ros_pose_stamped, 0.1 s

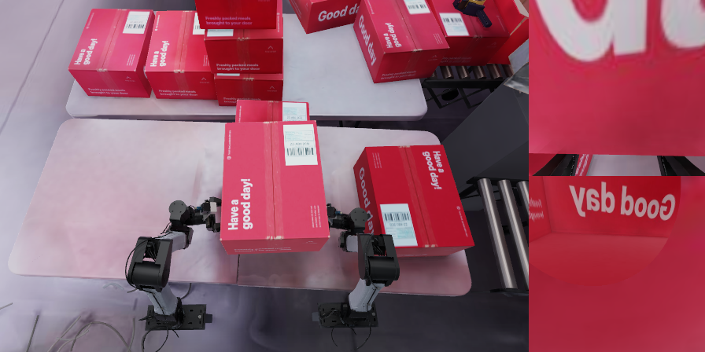R 327 -156 164, 15 99 1, 99 -15 5, 71. L 338 108 172, 11 -99 -1, -99 -11 -8, 71. Camera -17 0 1248, 42 -1 -91, -1 -100 1
right_pose: {position: {x: 0.3271, y: -0.1558, z: 0.1643}, orientation: {x: -0.522, y: -0.472, z: -0.552, w: 0.448}}
right_gripper: {position: 0.0713}
left_pose: {position: {x: 0.3381, y: 0.1080, z: 0.1722}, orientation: {x: 0.511, y: -0.495, z: 0.542, w: 0.447}}
left_gripper: {position: 0.0709}

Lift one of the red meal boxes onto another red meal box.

right_pose: {position: {x: 0.3205, y: -0.1523, z: 0.1835}, orientation: {x: -0.462, y: -0.525, z: -0.592, w: 0.400}}
right_gripper: {position: 0.0843}
left_pose: {position: {x: 0.3476, y: 0.1084, z: 0.1964}, orientation: {x: 0.457, y: -0.531, z: 0.596, w: 0.392}}
left_gripper: {position: 0.0847}
